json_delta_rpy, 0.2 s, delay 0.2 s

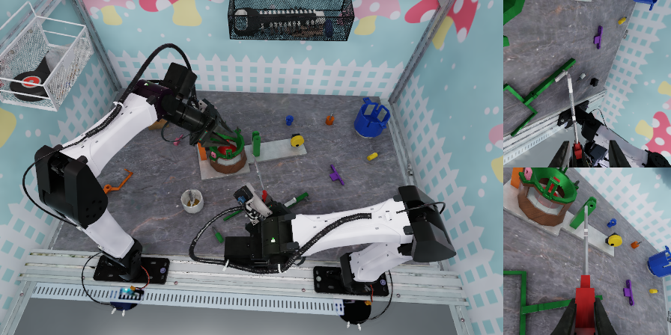R 138 -63 192, 90 7 -42, 32 -75 58, 14. L 292 48 247, 1 -79 -61, 29 -58 76, 31. Camera -198 -32 845, 56 2 -83, 5 -100 1

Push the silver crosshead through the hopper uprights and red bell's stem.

{"right": {"position": {"x": 1.8, "y": 17.4, "z": -16.9}, "rotation": {"roll": 6.4, "pitch": -0.1, "yaw": -0.1}, "grip": 0.00}, "left": {"position": {"x": 9.6, "y": 1.7, "z": 3.2}, "rotation": {"roll": 6.4, "pitch": -2.6, "yaw": 0.4}, "grip": 0.35}}
